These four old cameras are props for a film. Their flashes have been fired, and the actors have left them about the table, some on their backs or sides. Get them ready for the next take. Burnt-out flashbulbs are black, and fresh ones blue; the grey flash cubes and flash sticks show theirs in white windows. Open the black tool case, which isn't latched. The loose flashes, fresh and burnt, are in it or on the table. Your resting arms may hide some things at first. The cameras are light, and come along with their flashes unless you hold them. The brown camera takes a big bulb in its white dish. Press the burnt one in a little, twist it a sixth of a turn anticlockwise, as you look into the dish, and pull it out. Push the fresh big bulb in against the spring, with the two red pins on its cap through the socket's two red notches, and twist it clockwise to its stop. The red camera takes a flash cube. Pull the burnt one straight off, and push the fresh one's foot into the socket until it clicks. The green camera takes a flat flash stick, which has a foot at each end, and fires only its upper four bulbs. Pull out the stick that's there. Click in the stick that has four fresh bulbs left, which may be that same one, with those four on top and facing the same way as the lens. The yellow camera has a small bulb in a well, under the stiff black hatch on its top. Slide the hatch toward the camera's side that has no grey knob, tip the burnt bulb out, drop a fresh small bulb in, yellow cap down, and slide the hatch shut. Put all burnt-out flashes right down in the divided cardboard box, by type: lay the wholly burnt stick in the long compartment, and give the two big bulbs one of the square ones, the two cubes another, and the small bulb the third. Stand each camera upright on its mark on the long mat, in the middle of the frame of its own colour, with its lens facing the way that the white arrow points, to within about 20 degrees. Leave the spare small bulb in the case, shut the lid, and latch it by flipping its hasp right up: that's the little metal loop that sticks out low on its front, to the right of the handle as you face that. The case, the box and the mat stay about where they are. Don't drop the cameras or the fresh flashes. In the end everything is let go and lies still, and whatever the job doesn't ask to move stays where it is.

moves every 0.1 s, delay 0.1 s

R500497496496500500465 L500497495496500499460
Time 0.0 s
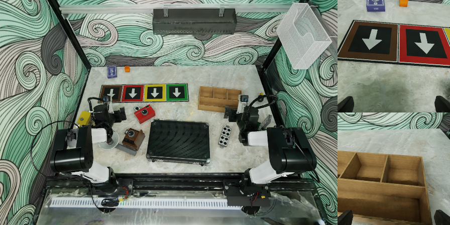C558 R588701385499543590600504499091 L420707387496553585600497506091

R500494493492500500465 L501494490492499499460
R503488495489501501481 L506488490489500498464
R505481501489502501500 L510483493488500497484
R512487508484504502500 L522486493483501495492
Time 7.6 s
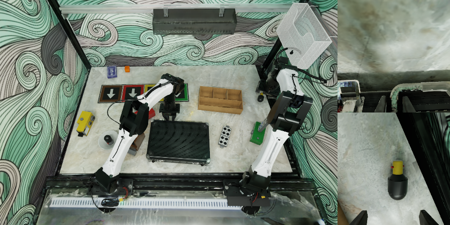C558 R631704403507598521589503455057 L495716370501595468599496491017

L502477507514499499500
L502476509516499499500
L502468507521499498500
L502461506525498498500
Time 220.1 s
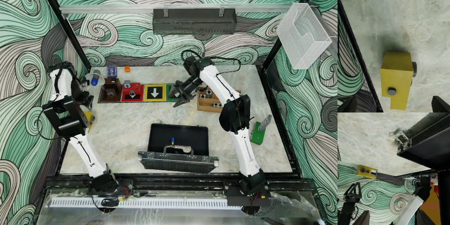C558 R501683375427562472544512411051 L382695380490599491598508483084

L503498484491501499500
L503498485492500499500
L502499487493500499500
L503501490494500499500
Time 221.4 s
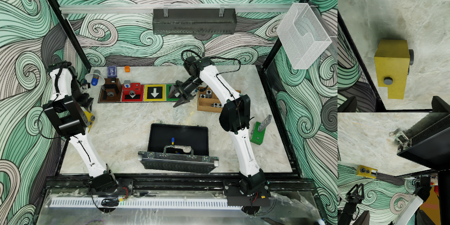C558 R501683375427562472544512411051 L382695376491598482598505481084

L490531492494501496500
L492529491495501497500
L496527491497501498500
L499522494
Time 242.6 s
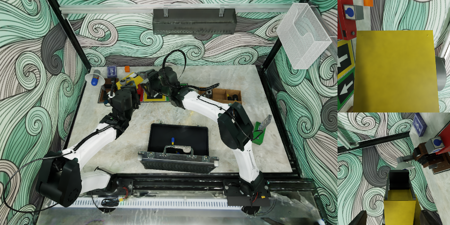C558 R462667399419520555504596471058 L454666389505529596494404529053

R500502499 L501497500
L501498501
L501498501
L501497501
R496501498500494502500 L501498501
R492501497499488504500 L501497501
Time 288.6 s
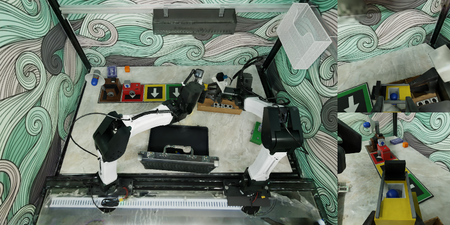C558 R541679400411527537539505592034 L531661392539528587591500459023

hold
L494512488494512511523
L487523476488524522523
L474521465484534528513
L463514462483539528500
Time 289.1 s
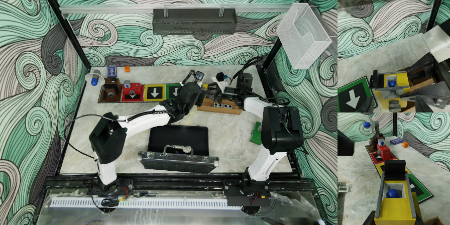C558 R541679400411527537539505592034 L530663389543535583588504452045

R500502499499499500490 L458512462482544525500
R500504497497499499490 L460516460481548523500
R496495495499497500490 L467514467481551517500
R492484494501495500490 L474506474482552510500
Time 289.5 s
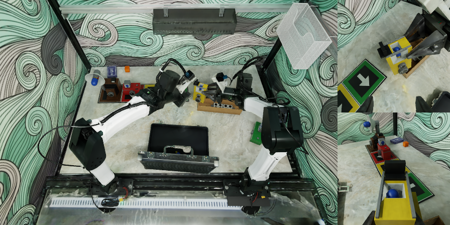C558 R541679400411527536539505592034 L515663383556558560565514425046

R486474489504492501490 L481498483485552500500
R479468484507489502490 L485501488486552494500
R469475472506486503490 L487512489488549488500
R463487463504485503490 L488515489491545482500
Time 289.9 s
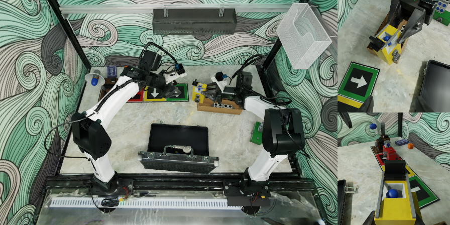C558 R538675396409526532534505594034 L506659384571567522523507403046

R462503463502485501490 L490517489493536481500
R463515466500487500490 L493514492495528480500
R466520477500489499490 L499507492497519484500
R469522483499491499490 L502500492497512488500
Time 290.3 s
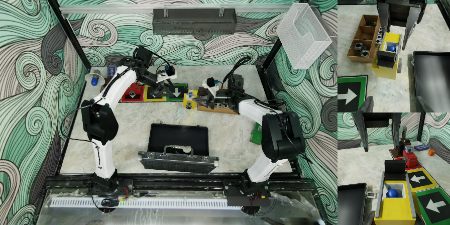C558 R525675385405525518519505598034 L501666385581558495493501400046

R480516492500494500490 L504496494497508491500
R490516499 L504496496497505492500
R497514502 L503499498496504494500
R499511503 L502503499495503495500
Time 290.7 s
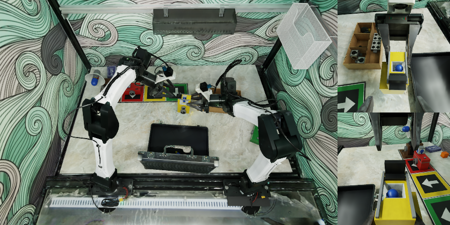C558 R519677382404525512513504599034 L502665383583554490487503401046

R499511502 L502503500495502496500
R499511502 L500502500497501497500
R499510501
R499506500 L500497500
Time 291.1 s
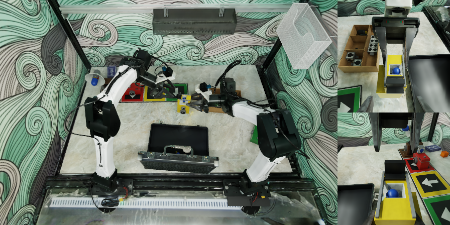C558 R518678382404525512513504599034 L502666383585551486484499401046

R499502500
hold
hold
hold
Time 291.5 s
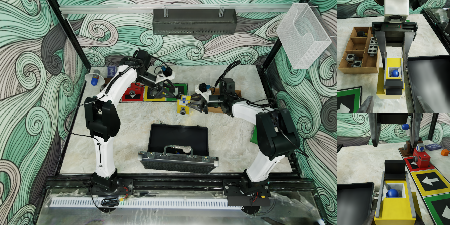C558 R518679382404525511513505599034 L502665383586550486484499401046

hold
L504501502501499500500
L507502503502499499500
L512505502
L514509500501500499500
L517510496
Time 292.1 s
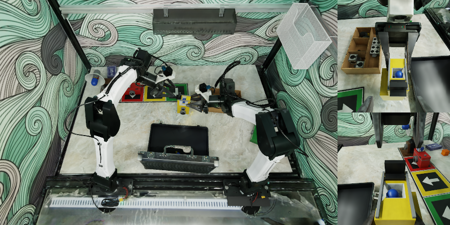C558 R518680382404525511513505599034 L503666384586549488485501401046

L518509494500501499500
L516507495
L513504496
L510502496500500500500
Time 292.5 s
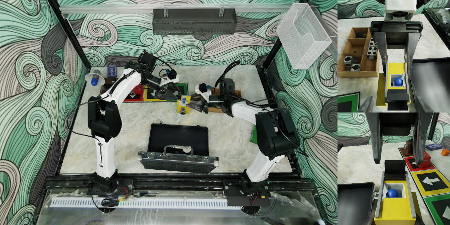C558 R518680382404525511513505599034 L507670383586549486484500401046

L508502496
L506500496
L504501497
L503501497
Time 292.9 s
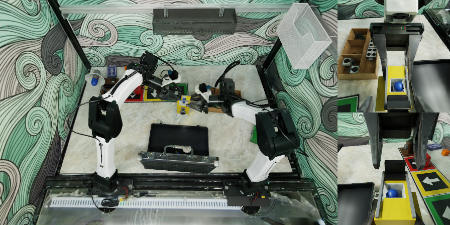C558 R518680382404525511513505599034 L509670383586548486484499401046

L503501497
L503501497
L503501497
L503500497
L502499498
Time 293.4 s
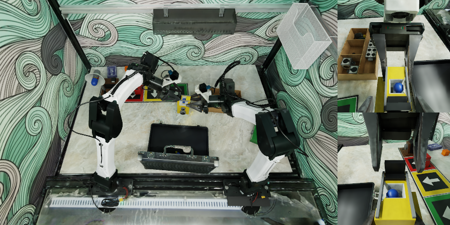C558 R518680382404525511513505599034 L510671382586548485484499401046

L500497499
L499497500
L498497500
L499498500
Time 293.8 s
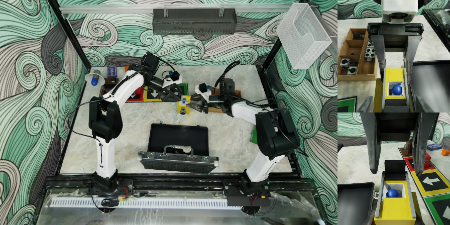C558 R518680382404525511513505599034 L510671382586548485484499401046

hold
hold
hold
hold
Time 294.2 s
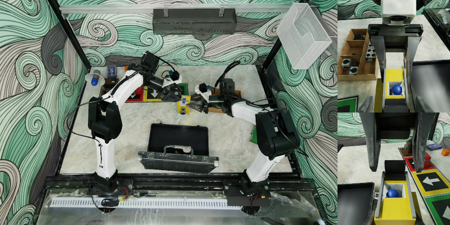C558 R518680382404525511513505599034 L510670382586549486484500401046

L500501500500500500460
L500501500500500500460
L500501500500500500474
L500500501500500500475
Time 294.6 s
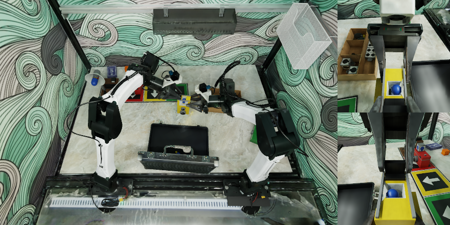C558 R518680382404525511513505599034 L510670382586549486484499401025

L500500501500500500475
L500500501500500500475
R499499500 L502500500
R498499500 L504500500
R496499500 L506500500
R494499501 L509500499
R492499501 L511500499
R491500502 L512500499
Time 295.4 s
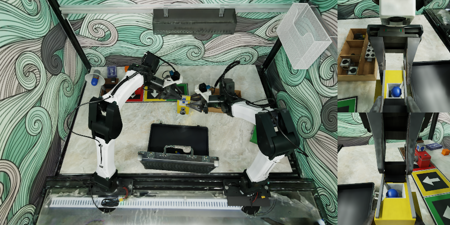C558 R518680382404525511513506599034 L511670381586549486484499401025

R490500502 L514500499
R489500502 L515500499
R489500502 L515500499
R490500502 L514500499
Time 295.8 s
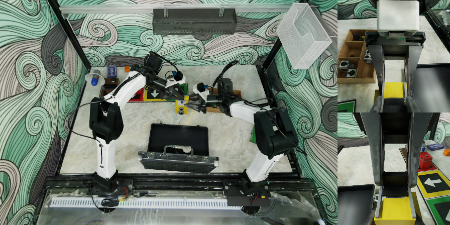C558 R516680383404525510512506599034 L514670381586549486485498401025

R492500502 L512500500
R492500502 L512500499
R492499502 L512499499
R492499502 L512499499
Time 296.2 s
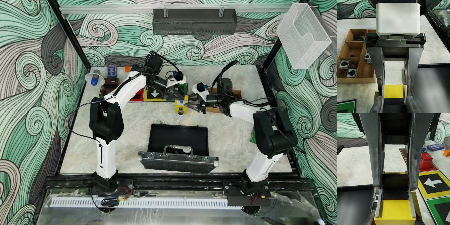C558 R516680383404525510512506599034 L514670381586550486485498401025

R496499501 L507499500
R499499501 L502500501
L502499501
L503499500
L503499500
L503499500
L503500500
L503499500
L503500500
L502499501
L503500500
L503500500
L503500500
L503499500
L503500500
L503499500500501499522
L503499500500501499522
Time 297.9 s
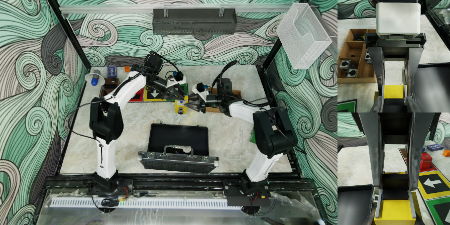C558 R516680383404525511512506599034 L514670381586550486485499401026

L503499500500501499519
R505498502
R507498503 L497501501
R506498502 L497502502
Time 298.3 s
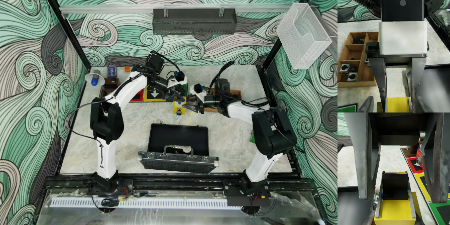C558 R513680382404526510512505599034 L515669381586549486483501401046

R505497502 L497504500
R504498501 L497504499
R502498499 L496504498497499502500
R500498498 L495504498497500502500
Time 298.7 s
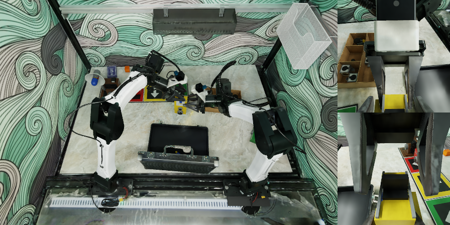C558 R515680383404526511513505599034 L515669381586548486483501401046

R500498498 L492502498497500502500
R500498498 L490500499
R500498499 L485498500
R500498500500500500490 L482496500498499501500
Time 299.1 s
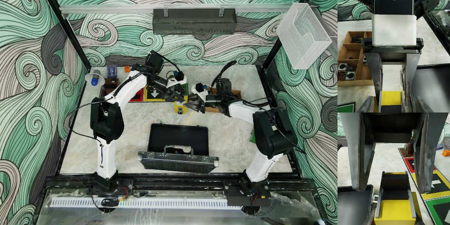C558 R515680383404526511513505599034 L515669380586549485483499401046

R491502515498500499490 L480494501499499502500
R482506529496500499490 L480492501500499503500
R467511549495499498490 L474485503504497505500
R457524559491499497490 L469481504507495507500
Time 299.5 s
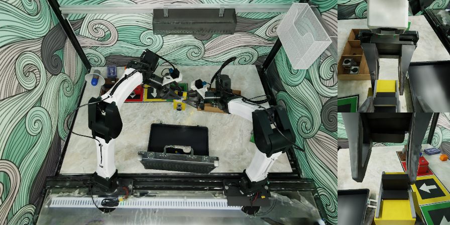C558 R512676388403523510511502599034 L508667383586550488486500401046

R449528562490501495490 L468481492506494508500
R449528564491504493490 L474476475505496507500
R451527563493507493490 L491474462501502503500
R454530567494511492490 L509476453497507499500
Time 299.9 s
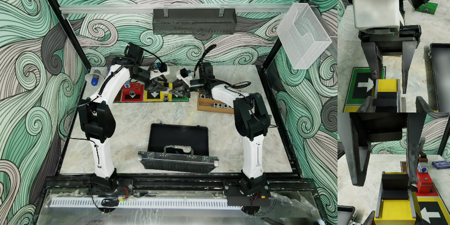C558 R494674400402519494494501600034 L491665395579560511503514401047

R464541570493516491490 L527483446491513495500
R468549572492519490490 L538489437485517492500
R474554568492522489490 L546490426481521489500
R478558566492525489490 L553489417477524487500
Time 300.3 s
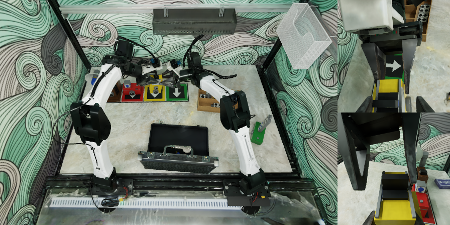C558 R482671410402512482481494598034 L481662405570564531514530406048

R486566558489529486490 L559489410475526485500
R490574552486531484490 L562489406473527484500
R493573550484533483490 L564488405473528483500
R493572550484533483490 L564488405473528483500
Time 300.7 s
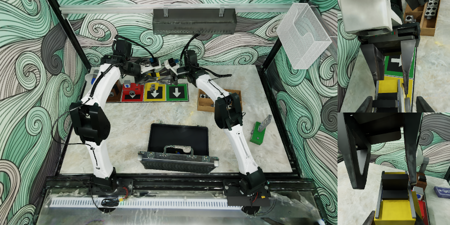C558 R479671413403510477476489596034 L479663407567565535516533407048

R493572550484533483490 L564488405473528483500
R493572550483533482490 L564488405473528483500
R493572550483533482490 L564488405473528483500
R494572550483533482490 L564488405473528483500
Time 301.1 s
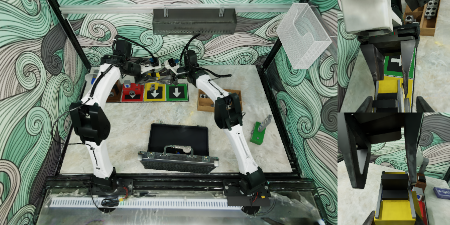C558 R479671413403509477476488596034 L479663407567565535516533407048

R494572550483534482490 L564488405473528483500
R494572550483534482490 L564488405473528483500
R494572550483534482490 L564488405473528483500
R494572549483534482490 L564488405473528483500
R494572550483534482490 L564488405473528483500
R494572550483534482490 L564488405473528483500
R494572550482534482490 L564487405473528483500
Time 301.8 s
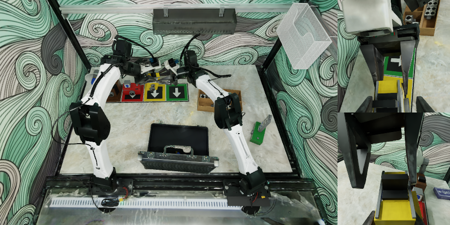C558 R479671413403509477476487596034 L479663407567566534516533407048

R494572550482534482490 L564487405473528483500
R494572550482534482490 L564488405473528483500
R494572550482534482490 L564487405473528483500
R494572550482534482490 L564487405473528483500
R494572550482534482490 L564487405473528483500
R494572550483534482490 L564487405473528483500
R494572550483534482490 L564487405473528483500
R494572550483534482490 L564488405473528483500
R500500500500500500490 L500500500500500500500
hold
R500502501 L503499498
R498503501 L504500496
R498503501 L504501496
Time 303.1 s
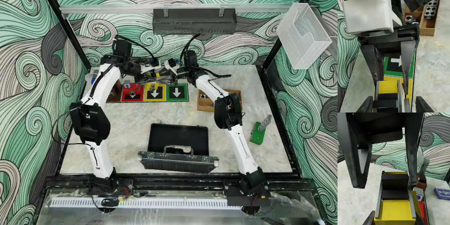C558 R479671413403509476475487596034 L479663407567565534516532407047

R498504501 L504501496
R498504501 L504501496
R498503501 L503501497
R498501501 L502501497
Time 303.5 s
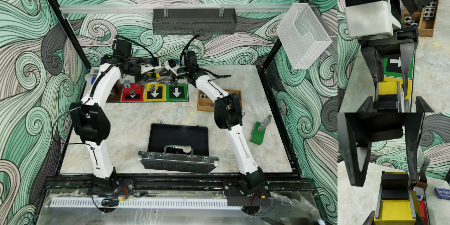C558 R479672413403509476475488596034 L479662407568565534516532407047

R498500502 L502501498
R499499502 L502501498
R499499502 L501501498
R499499502 L501501498
R499499502 L501501498499501500515
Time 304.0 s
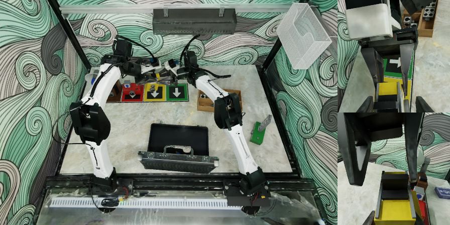C558 R479672413403509476475488596034 L479663406568565533515532406047

R500499502 L501502497499501500515
L500499497499500500508
R500498499 L497497497
R500498498 L496493494498500500500
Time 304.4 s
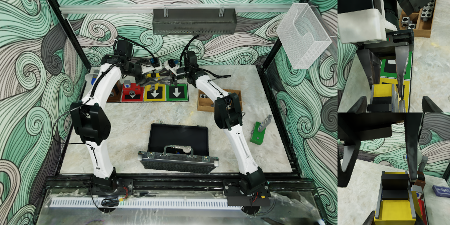C558 R479672414403510478477488597034 L480663406568566532514531406061

R500498498 L495489491497500501500
R500498499 L492481487496500501500
L489477484496500500500
R500505501 L486473479495500500500
R501505500 L481470477496499500500
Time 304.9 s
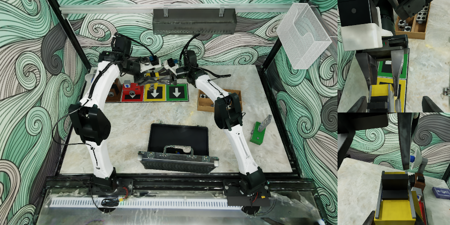C558 R478671413403510479477487597034 L480658402569567529513528405061

R501504499 L490470463494500500500
R501504499 L497474451493501500500
R501504499 L506476435491502501500
R501504499 L514479425491502502500
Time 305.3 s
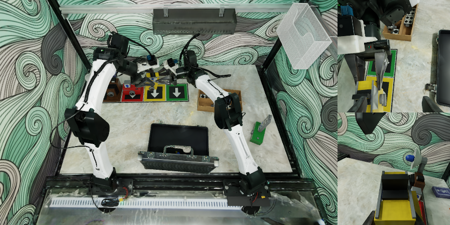C558 R478671414403510479478488597034 L479652391569569522510521403061

R500505502499501499490 L518485419490501503500
R500507505498503498490 L516491420490499504500
R499518514494510494490 L512495424490497505500
R498528524490516490490 L511498429491496506500
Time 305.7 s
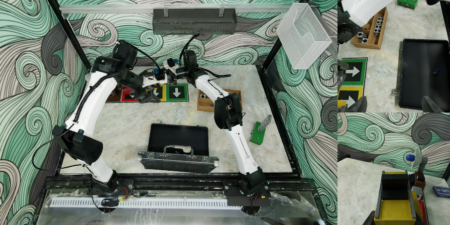C558 R478672414403510479478489597034 L488647363570571508500511401061

R496537532488521487490 L512500432493496506500
R495544536487524486490 L513502434494496506500
R494545532490520488490 L512505437496497505500
R494545526492516491490 L512506441498497504500
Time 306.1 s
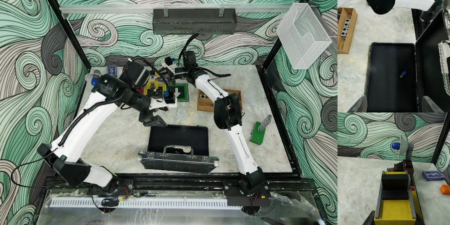C558 R478677421402519495495498600034 L495647335566575495492501400061

R496543516494510493490 L509507452500497503500
R496540508495506495490 L508506462502497502500
R496529503497503497490 L504504487503494501500
R496523501497502498490 L502501504504492500500
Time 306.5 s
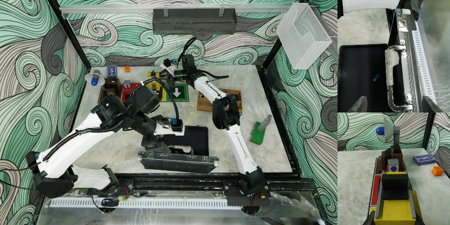C558 R479686426403525504505504600034 L498649312562577486483496402061

R495521500498501498490 L501499516504491499500
R495520500 L500499516505492498500
R495520499 L500499515505493498500
R495519499 L500499515505493498500
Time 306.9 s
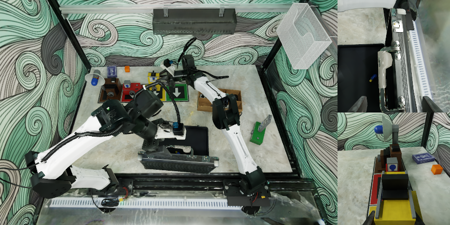C558 R479687427403525505506505600034 L499650311562577487485495401061

R496518499 L499497513504494498500
R497513499 L500497509503496499500
R498506500 L500498505
hold
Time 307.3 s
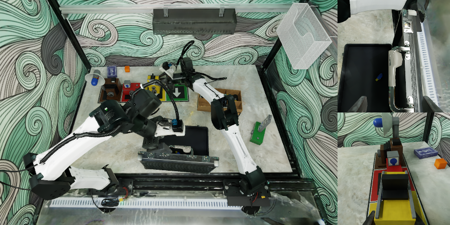C558 R478693426404527504506507600034 L499649315563577493490499400061

R500495501
R500495501
R501496501
R501497500
